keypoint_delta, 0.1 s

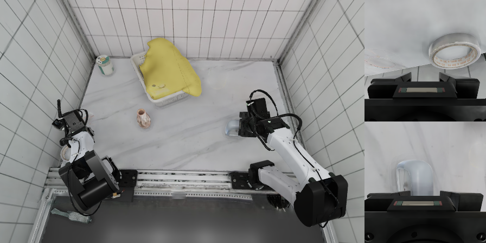R 266 771 426, -6 84 54, 5 -53 84, 52. L -476 817 371, -58 77 26, -41 0 -91, 47. Camera 887, 0 87 49, 100 0 0

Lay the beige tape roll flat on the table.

R501502498500498502499503495 L500500500502500504498500495
